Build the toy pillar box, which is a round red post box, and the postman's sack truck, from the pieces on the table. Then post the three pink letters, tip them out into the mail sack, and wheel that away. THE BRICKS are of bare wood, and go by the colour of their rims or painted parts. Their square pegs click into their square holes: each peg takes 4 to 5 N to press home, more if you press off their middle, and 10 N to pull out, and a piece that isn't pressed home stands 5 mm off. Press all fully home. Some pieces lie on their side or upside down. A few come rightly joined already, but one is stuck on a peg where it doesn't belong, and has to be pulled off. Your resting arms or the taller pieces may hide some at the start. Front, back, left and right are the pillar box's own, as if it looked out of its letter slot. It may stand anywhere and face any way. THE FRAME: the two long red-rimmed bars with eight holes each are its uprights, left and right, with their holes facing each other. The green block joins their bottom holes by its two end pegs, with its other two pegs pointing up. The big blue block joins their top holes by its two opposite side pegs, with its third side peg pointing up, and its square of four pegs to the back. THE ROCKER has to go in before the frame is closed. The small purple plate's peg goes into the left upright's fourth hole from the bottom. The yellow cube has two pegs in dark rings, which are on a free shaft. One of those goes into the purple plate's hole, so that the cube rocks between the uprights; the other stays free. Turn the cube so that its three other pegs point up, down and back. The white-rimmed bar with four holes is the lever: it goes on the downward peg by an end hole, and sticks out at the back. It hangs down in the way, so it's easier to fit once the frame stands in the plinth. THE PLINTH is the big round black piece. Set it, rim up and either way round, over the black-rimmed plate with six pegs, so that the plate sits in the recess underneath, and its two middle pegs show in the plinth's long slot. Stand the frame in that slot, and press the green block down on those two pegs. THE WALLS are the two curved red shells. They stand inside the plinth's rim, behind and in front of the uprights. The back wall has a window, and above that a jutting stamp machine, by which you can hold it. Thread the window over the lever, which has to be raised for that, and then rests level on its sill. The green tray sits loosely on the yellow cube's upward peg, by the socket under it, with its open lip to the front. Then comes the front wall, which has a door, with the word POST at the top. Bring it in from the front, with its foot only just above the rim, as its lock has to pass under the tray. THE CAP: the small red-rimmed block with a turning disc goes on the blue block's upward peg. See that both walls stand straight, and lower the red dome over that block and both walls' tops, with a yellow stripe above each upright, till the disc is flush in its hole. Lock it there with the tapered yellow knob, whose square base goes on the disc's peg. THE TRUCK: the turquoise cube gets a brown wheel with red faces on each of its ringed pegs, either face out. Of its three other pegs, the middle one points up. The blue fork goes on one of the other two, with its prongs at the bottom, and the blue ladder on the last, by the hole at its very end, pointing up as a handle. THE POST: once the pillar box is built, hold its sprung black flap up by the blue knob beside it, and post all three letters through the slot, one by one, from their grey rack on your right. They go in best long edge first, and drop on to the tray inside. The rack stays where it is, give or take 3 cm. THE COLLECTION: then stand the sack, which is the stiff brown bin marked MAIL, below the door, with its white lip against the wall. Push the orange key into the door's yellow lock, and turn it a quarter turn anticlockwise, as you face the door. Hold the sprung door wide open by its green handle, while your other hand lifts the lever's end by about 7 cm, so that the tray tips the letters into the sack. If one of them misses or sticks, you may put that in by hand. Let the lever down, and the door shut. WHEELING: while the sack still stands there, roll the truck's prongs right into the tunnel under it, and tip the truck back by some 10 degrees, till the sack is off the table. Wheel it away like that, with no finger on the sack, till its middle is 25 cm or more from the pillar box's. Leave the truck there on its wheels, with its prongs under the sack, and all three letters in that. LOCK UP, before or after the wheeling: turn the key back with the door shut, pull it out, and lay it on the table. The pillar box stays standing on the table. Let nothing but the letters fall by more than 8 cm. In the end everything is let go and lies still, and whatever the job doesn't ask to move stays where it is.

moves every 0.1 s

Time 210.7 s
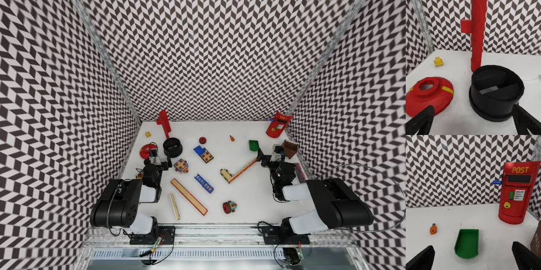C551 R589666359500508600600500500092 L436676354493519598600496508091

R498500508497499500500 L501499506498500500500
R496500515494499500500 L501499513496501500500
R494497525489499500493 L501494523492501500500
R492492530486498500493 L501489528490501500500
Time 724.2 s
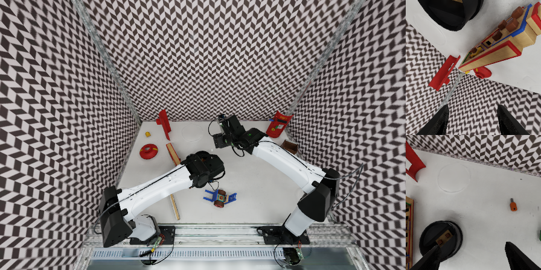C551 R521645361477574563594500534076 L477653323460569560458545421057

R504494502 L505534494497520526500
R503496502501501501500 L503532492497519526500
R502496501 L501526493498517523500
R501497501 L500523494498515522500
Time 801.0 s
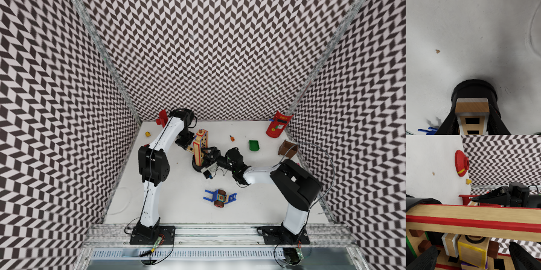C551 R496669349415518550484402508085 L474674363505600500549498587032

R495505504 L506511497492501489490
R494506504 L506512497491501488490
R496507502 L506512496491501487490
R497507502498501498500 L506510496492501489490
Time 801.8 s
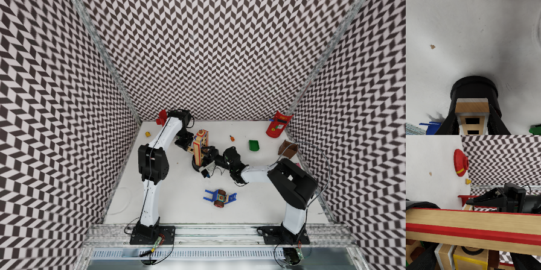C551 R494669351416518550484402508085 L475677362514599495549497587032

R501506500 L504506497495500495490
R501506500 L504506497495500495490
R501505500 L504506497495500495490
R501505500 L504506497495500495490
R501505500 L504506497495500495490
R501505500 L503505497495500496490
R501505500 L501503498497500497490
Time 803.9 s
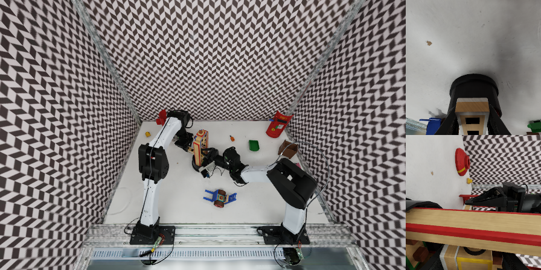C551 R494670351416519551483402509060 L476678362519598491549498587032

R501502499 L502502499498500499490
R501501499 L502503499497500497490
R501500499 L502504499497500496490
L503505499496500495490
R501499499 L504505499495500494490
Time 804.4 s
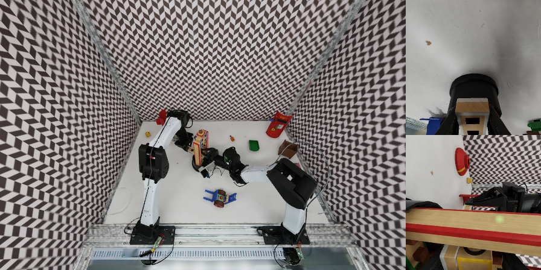C551 R494670351416519551483402509060 L476678362520598491549498587032

L504505498496500495490
L504505498496500496490
L504505498497500497490
L504505498497500497490
L504505498497500497490
L504505498497500497490
L504505499497500497490
L504505499498500497490
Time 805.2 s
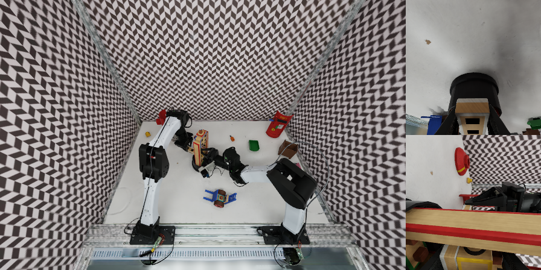C551 R494670351416519552484402509060 L476678362522597489549499587032

L504505498498500497490
L504505498498500497490
L503505498498500497490
L503505499498500497490
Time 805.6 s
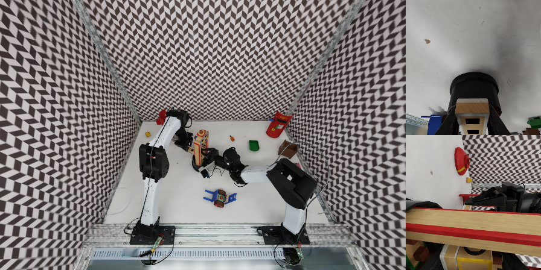C551 R494670351416518552484402509060 L476678362523597489550499587032

L503505499498500498490
L503505499498500498490
L503505499498499498490
L503505499498499498490
L503505499498499498490
L503505499498499498490
L503505499498500498490
L503505499498500498490
L503505499
L503505499
L503505499
L502505499
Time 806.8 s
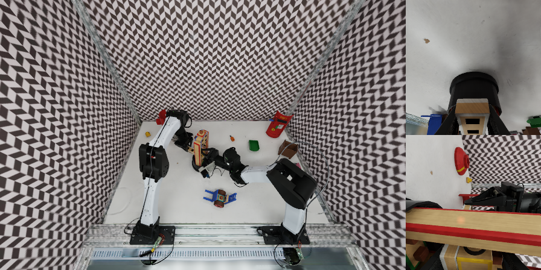C551 R494670351416518552484402509060 L476678362524596488550498587032

L502504499
L502504499
L502503499
L502503499
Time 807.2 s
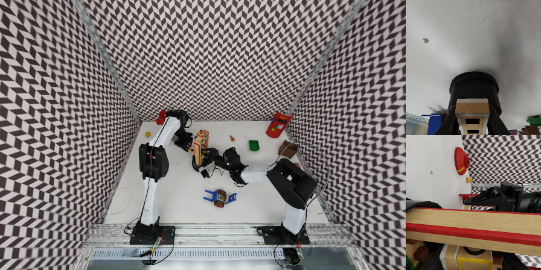C551 R494670351416518552484402509060 L476678362524596488550498587032

R500499500500500500521 L500502500
R500499500500501500521 L499500501500500501490
R500499500500501500518
L496498503503500503490
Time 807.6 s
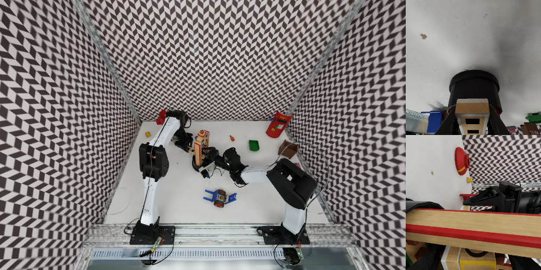C551 R494670351417519552484402510079 L477679361528595485549499587032

R503497500 L495497503503500504490
R506497500 L496497503503501504490
R509496497 L496499503502501502490
R512494496 L497501502501501499490
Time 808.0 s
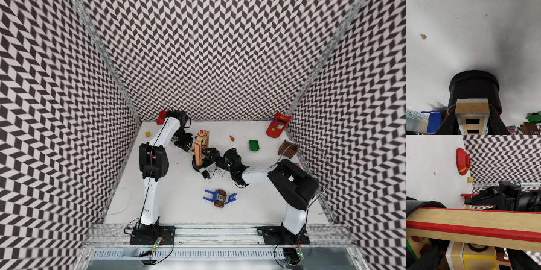C551 R495671349417519552484402511079 L477679361528595485549499587032

R516493495 L500507500497500493490
R517491494 L504512498493500487490
R518491494 L507516497490501483490
R517491493 L509517495489501480490
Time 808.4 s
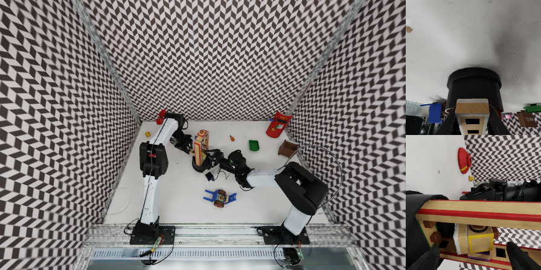C551 R501670346418520553484402512079 L479683360544587476548500588032

R514492493503499501500 L509514495491502483490
R511492495503499501500 L508511496493502486490
R508493497503499501500 L505508497495502490490
R506493499503499501500 L505508497496502492490
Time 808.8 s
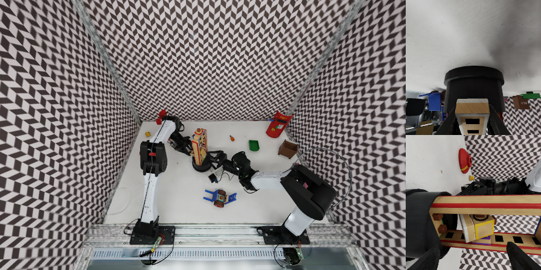C551 R504669344418520553484402512079 L480686360558576470546500589032

R504493500503499501500 L505507496497503495490
R502494501503498501500 L506507496498503498490
R501494502503498501500 L506507496499503500490
R501495502503499501500 L504507496499503501490
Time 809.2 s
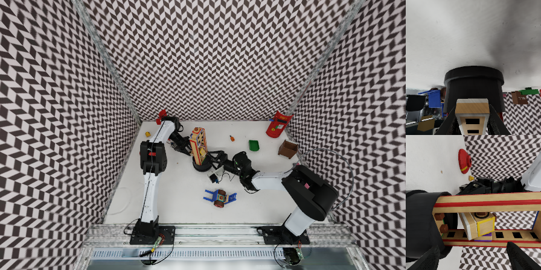C551 R505669344417520553484402512079 L480686360561573470546499589032

R501495502503499501500 L504507496499503501490
R500495502503499500500 L504507496499503501490
R501495502503499500500 L504507496499503501490
R500495502 L504506496499503501490
R501496502 L503507496499503502490
R500496502 L503506496499503502490
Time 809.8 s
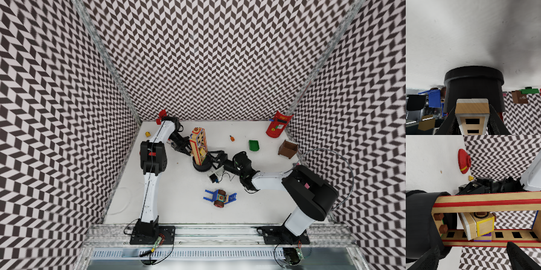C551 R505668344417520553484402512079 L480686360561573469546498589032

R501496502 L503506496499503502490
R500496502 L503506496499503502490
R501496502 L503506496499503502490
R500496502 L503506497499503502490
R501495502 L503506496499502502490
R500495502 L503506496499502502490
R501496502 L503506496499502502490
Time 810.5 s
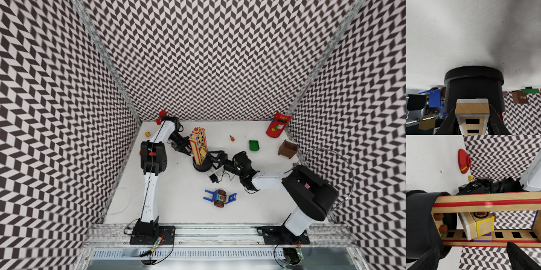C551 R505668344417520553484402512079 L481686360561573469546498589032

R501496502 L503506496499502502490
R501496502 L503506496499502502490
R500496502 L503507496499502502490
R500496502 L503506496499502502490
R501496502 L503506497499502502490
R501496502 L503506496499502502490
R501496502 L503506497499502502490
R500496502 L503506496499502502490
R500496502 L503506497499502502540
R500496502 L503506497499502502540
R500496502 L502506497500502502539
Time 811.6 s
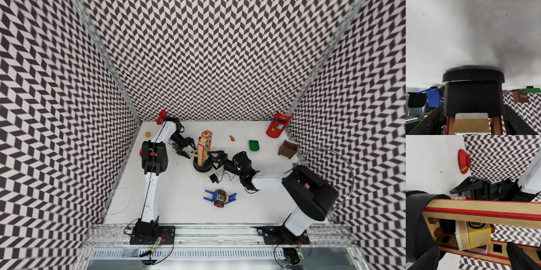C551 R505668344417520552484402512079 L483687359563571467547499588071

R500496502 L496503498501502504508
R500496502 L492500500502501505500
R500496502 L491499502503501505500
R499496501 L491499502503501505500
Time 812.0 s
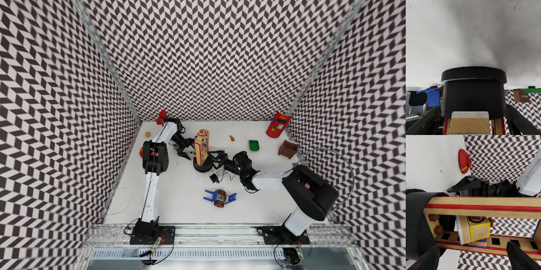C551 R505668344417520552483402510079 L484688358563570466547500588075

R499496501 L491499501503501505500
R499496501 L491499501503501505500
R499497501 L491499501503502505500
R499497501 L491498502503502505500
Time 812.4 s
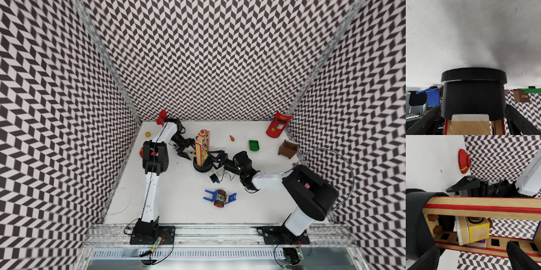C551 R505668344417519552484402510079 L484688358563570466547500588075

R499497501 L491498502503501505500
R499497501 L491498502503501506500
R499497501 L491498502503501506500
R499497501 L490498502503501506500
R499498501 L490498502503501506500
R499498501 L491498502503502505500
R499498501 L491498502503501505500
R499498501 L491498502503501506500
R499498501 L490498502503501506500
R499498501 L490498502503501506500
L491498502503501506500
L490498502503501506500
L490498502503501506500
L490498502503501506500
L491498502503501506500
L490498502503501506500
L491498502503501505500
L491498502503501505500
L491498502503501505500
L491498502503501505500
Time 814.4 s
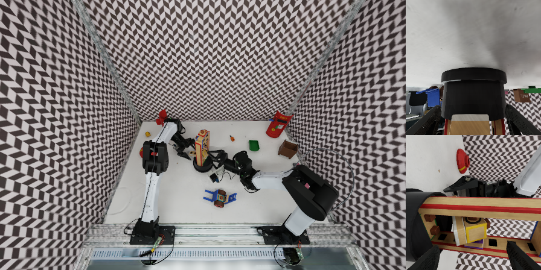C551 R505667344417518552484402509079 L484688358563570466547500588076

L491498502503501505500
L492498501503501505500
L494497501502501504500
L497495501502501502500
